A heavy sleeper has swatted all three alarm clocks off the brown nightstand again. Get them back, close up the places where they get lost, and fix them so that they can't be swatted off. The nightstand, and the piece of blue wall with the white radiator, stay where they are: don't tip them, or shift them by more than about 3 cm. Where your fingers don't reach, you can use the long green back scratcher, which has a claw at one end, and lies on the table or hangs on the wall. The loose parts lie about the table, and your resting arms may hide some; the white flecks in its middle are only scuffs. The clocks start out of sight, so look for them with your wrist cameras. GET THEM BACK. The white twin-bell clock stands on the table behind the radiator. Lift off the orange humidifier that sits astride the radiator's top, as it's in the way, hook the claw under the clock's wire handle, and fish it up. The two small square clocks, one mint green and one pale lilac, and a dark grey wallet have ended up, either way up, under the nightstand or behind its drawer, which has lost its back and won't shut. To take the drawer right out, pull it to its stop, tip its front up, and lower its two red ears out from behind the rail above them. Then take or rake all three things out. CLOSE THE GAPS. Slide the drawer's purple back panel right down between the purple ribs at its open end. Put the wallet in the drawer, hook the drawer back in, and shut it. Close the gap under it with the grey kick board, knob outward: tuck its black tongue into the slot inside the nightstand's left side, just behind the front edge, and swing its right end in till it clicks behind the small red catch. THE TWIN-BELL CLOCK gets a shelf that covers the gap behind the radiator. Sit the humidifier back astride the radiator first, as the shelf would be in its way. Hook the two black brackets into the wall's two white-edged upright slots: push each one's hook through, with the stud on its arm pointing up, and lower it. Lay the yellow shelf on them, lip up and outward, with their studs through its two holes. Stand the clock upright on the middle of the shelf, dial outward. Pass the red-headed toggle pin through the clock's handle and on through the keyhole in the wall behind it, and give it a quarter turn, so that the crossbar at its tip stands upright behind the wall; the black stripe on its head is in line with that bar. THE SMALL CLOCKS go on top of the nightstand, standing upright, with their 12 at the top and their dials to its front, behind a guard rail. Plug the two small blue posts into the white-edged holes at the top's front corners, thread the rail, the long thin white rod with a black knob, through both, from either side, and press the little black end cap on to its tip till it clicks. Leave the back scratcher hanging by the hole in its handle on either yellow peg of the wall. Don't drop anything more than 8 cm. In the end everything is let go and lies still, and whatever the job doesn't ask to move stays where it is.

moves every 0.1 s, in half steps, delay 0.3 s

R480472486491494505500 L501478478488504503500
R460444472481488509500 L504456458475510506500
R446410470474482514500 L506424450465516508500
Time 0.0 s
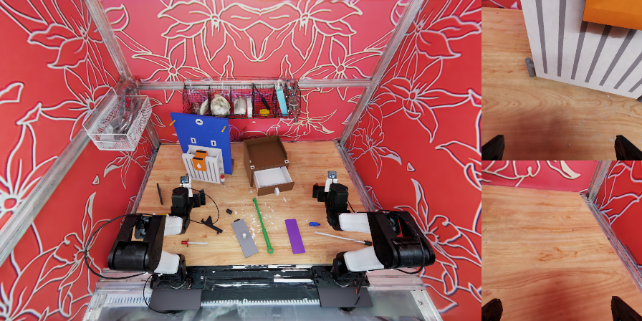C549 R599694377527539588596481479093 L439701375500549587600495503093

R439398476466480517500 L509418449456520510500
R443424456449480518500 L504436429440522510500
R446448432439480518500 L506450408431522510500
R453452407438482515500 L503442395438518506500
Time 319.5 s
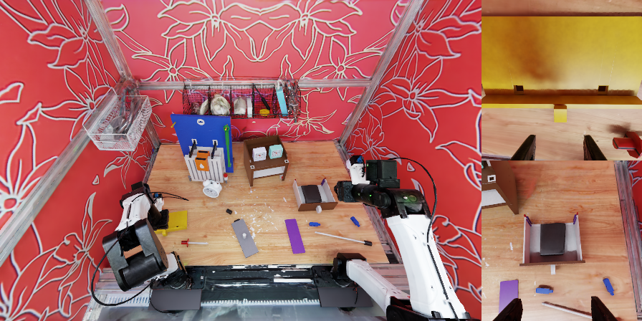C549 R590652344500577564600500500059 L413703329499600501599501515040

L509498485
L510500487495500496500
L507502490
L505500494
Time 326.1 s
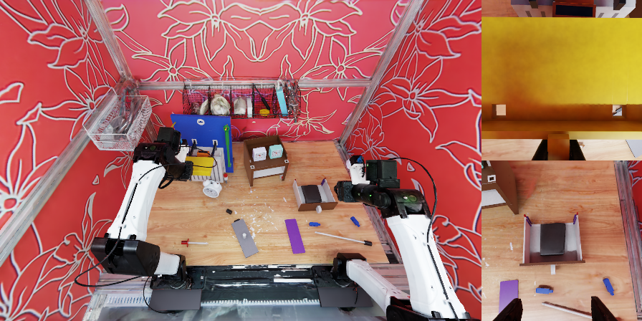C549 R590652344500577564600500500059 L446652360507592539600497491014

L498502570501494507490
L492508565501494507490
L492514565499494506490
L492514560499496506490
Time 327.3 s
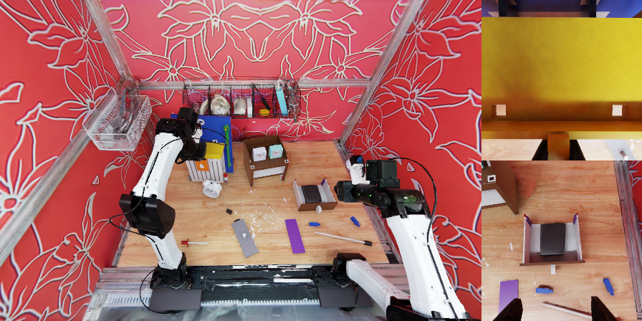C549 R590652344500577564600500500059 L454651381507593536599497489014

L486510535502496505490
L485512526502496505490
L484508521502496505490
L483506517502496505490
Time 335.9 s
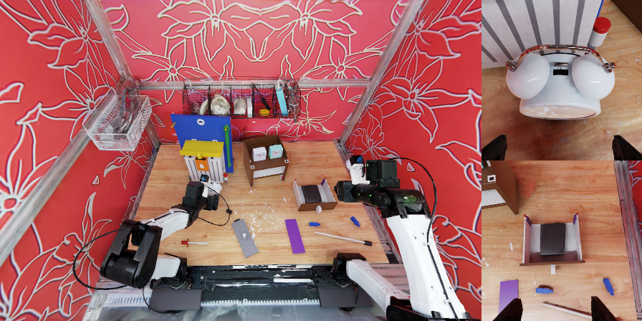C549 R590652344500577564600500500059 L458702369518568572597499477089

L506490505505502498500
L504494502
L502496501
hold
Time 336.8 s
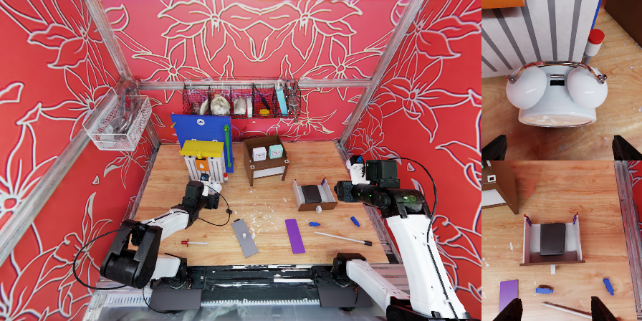C549 R590652344500577564600500500059 L459700370519564574597499476089

L507486556514496498500
L506484549512496497500
L502492538507496499500
L499498530
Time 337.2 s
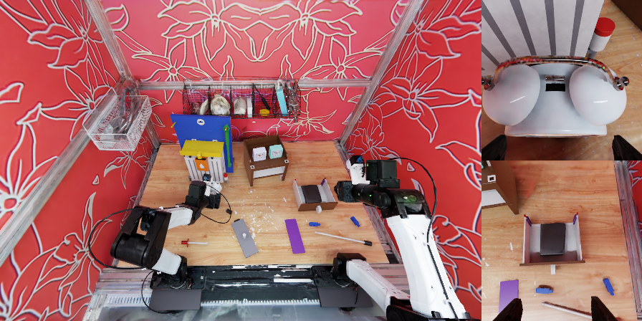C549 R590652344500577564600500500059 L460706374519566573597499476089

L499504526
L499504526502498501500
L499506526500498500500
L498498523
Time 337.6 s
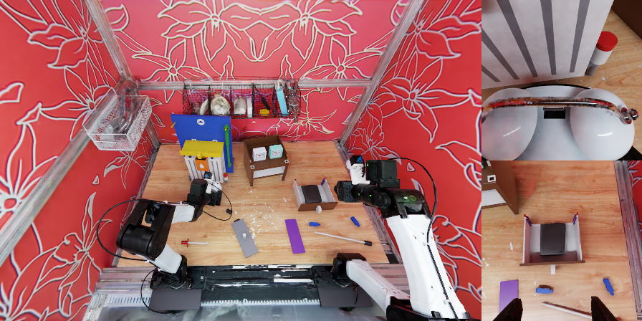C549 R590652344500577564600500500059 L461707377519564574597499476089

L500494520
L499492515
L499492515
L499492515
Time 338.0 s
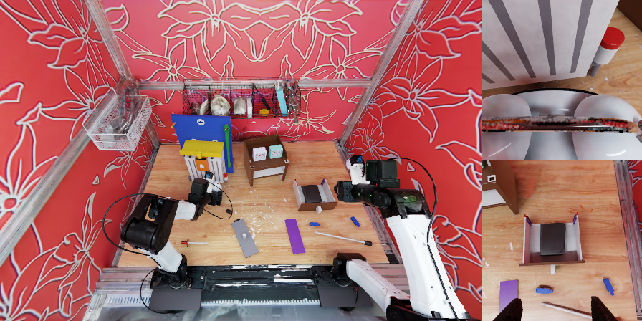C549 R590652344500577564600500500059 L462709379519565574597499476089

L499492515
L499496511
L497500505
L497502501
hold
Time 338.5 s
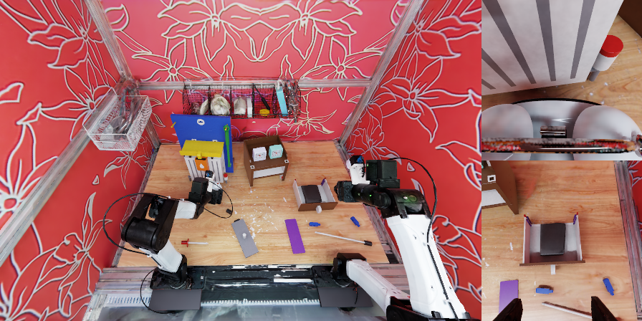C549 R590652344500577564600500500059 L462708380519564574597499476089

hold
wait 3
L497500501500498500460
L497500501500498500460
L498500499500498500460
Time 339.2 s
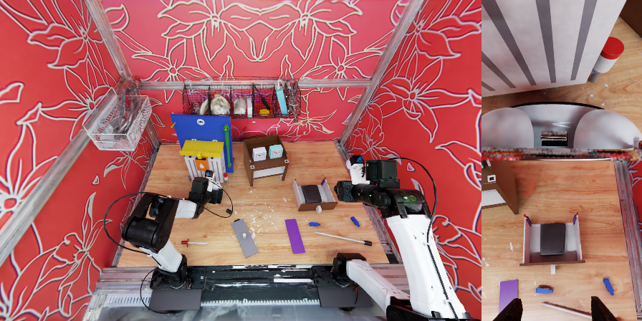C549 R590652344500577564600500500059 L462708381519564574597499476089

L498500499500498500460
L500500500500500500460
hold
hold
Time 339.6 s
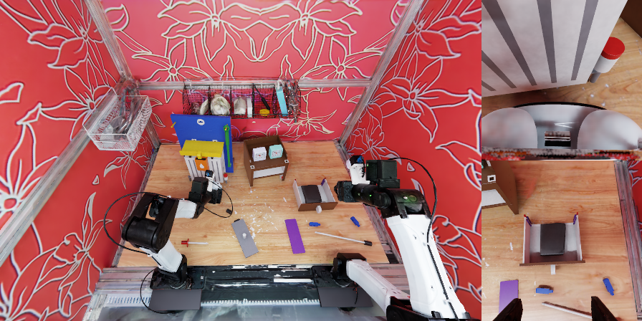C549 R590652344500577564600500500059 L462708381519564574597499476085

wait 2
L498476495496500500490
L497454488492500503490
L486420458495498502490
L480388433
L475366431505496498490
L472366436503494499490
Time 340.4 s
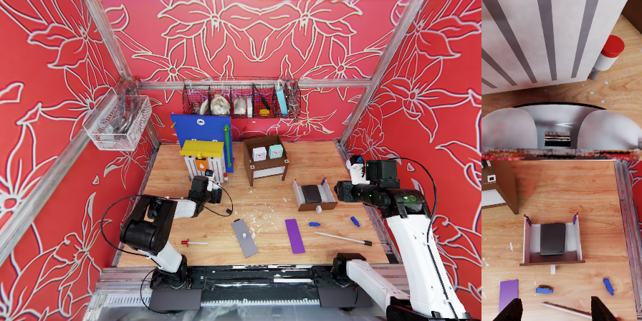C549 R590652344500577564600500500059 L462706379519567572597499476085

L471376453495490502490
L472376469492490503490
L472374480490488502490
L471374486490488502490
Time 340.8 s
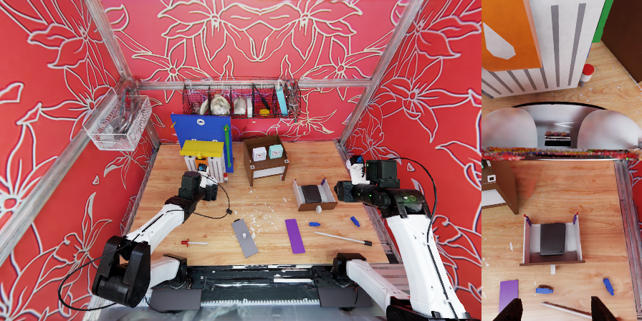C549 R590652344500577564600500500059 L459685372519561577597499476085

L472374494492486503490
L476376500493486501490
L474382512490486502490
L473380520493484501490
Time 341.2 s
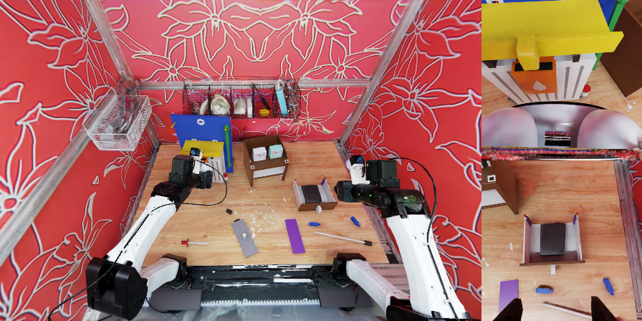C549 R590652344500577564600500500059 L456659372515561578598499482085

L479422526496488500490
L487466523497492501490
L494506537493494501490
L500512562495496502490
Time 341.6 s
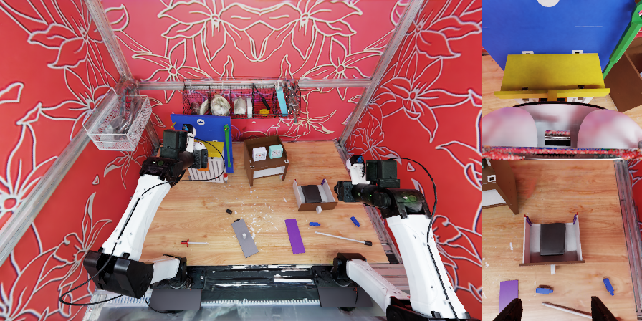C549 R590652344500577564600500500059 L453637377511561578599499488085

L503498583
L503486588509498500490
L503472563514498498490
L504470566517498497490
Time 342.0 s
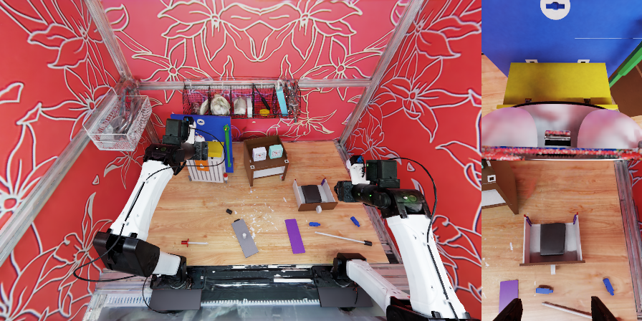C549 R590652344500577564600500500059 L453639385508566574600499490085

L506472567517500497490
L505474564517500497490
L505486560514500498490
L504488548514500498490
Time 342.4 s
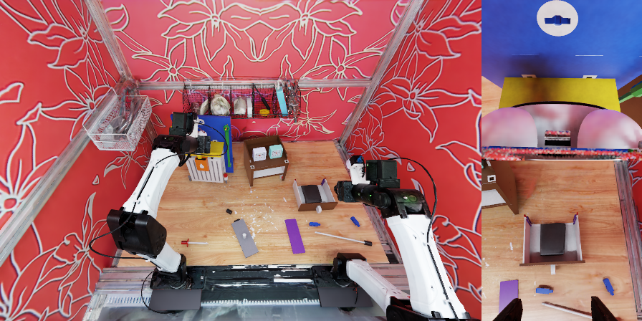C549 R590652344500577564600500500059 L453642395507567574600499491085

L505482546516500499490
L503476537516500499490
L502476525514500498490
L501478516512500497490
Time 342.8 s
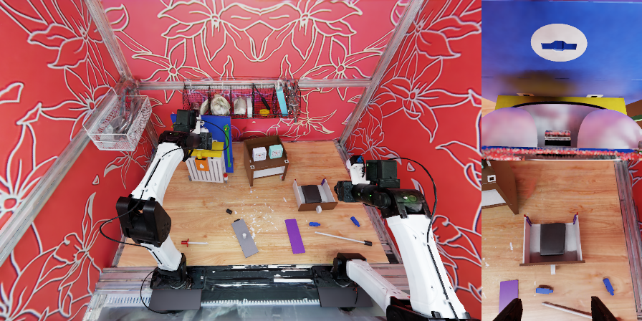C549 R590652344500577564600500500059 L454645403506567574600499492085

L501482512512502499490
L502490510510502498490
L501498507507500499490
L500506504
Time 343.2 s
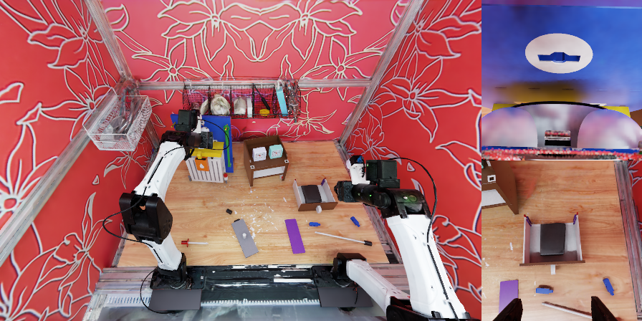C549 R590652344500577564600500500059 L454646406506566575600499492085

L500502504504500500490
L502496505
L502486505507502499490
L502486505507502499490
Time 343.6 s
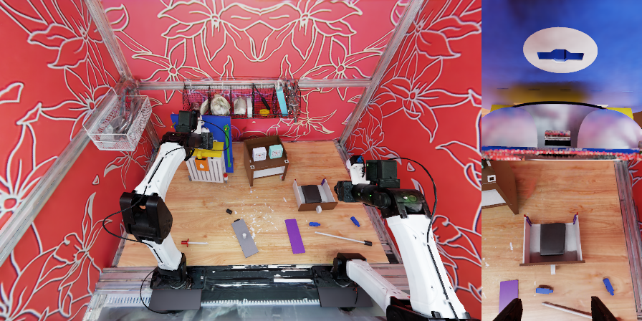C549 R590652344500577564600500500059 L454648406506566575600499493085

L502488505507502499490
L502488505507500499490
L500488504507500499490
L501492503
L500492500
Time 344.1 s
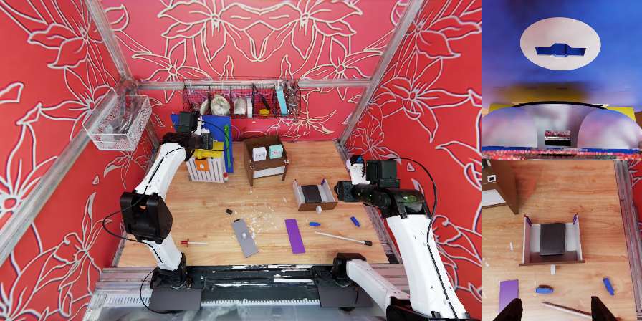C549 R590652344500577564600500500059 L454649406506566575600499493085

L499492497
L500492496
L500492496
L500492496
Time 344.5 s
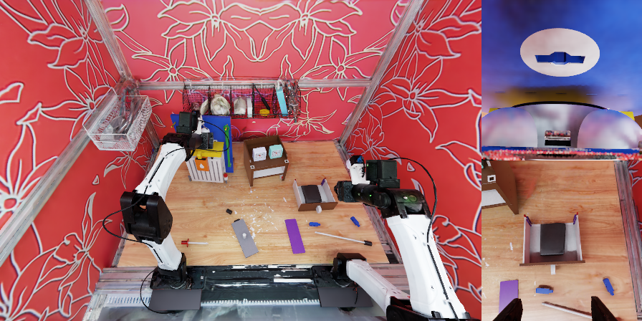C549 R590652344500577564600500500059 L454648407506565576600499493085

L500490496
L500492496
L499494497
hold
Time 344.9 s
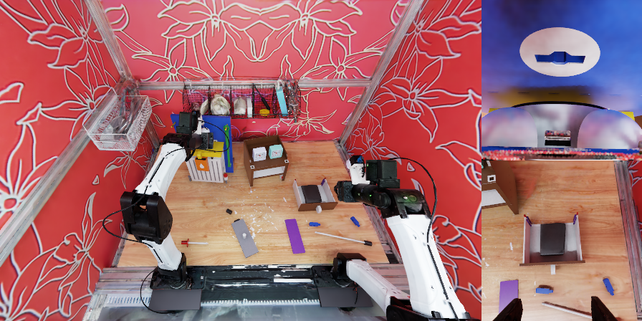C549 R590652344500577564600500500059 L454648407506565576600499493085

hold
hold
hold
hold
